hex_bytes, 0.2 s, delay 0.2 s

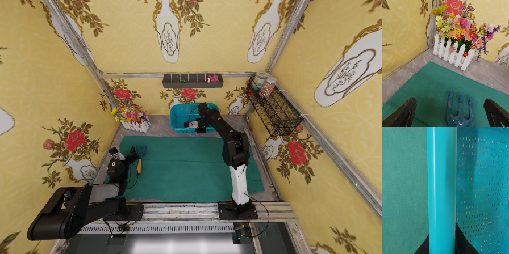R 33 673 535, -34 91 26, -5 -29 96, 14. L -417 677 370, -28 19 94, 93 -20 31, 92. Camera 805, -1 77 64, 100 1 0

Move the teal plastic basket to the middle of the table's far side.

8B97C78D58307FB7F1FFF800800800800800800000
